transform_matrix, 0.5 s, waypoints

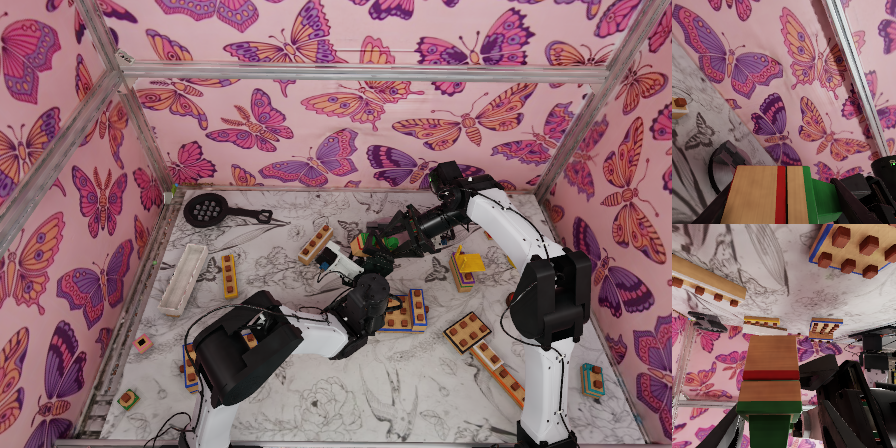R 402 -53 185, -10 80 -59, -98 -19 -10, 53. L 399 -1 195, 100 0 0, 0 -50 86, 63. Camera -116 71 879, 64 -1 -77, 0 -100 1
right matrix: 0.195 -0.976 -0.099 0.402 -0.566 -0.194 0.801 -0.053 -0.801 -0.101 -0.591 0.185; gripper: 0.053
left matrix: -0.003 0.001 1.000 0.399 0.865 -0.502 0.003 -0.001 0.502 0.865 0.000 0.195; gripper: 0.063

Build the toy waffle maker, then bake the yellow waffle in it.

right matrix: 0.190 -0.977 -0.097 0.407 -0.583 -0.192 0.789 -0.045 -0.790 -0.094 -0.606 0.167
left matrix: -0.003 0.001 1.000 0.399 0.864 -0.503 0.003 -0.001 0.503 0.864 0.000 0.195; gripper: 0.049
